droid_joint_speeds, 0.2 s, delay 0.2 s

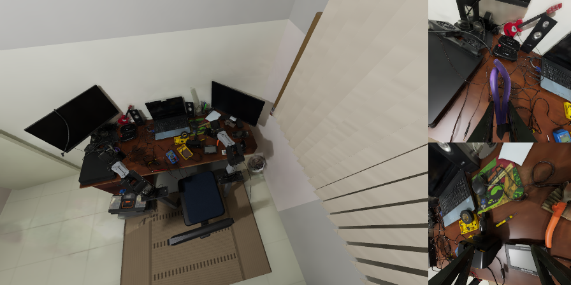R joints 10 86 61 -30 -10 38, 374 -209 140, 53 28 -80, -27 -84 -47, 91. L joints 43 73 51 -19 24 1, 314 508 185, 78 17 -61, 39 -88 26, 22. Camera -348 -103 1239, 50 -10 -86, -21 -98 -1

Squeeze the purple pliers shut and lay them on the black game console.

[-0.16, 0.28, 0.33, -0.50, 0.18, -0.39, 0.00, 0.24, 0.49, 0.56, -0.45, -0.14, 0.59, 1.00]
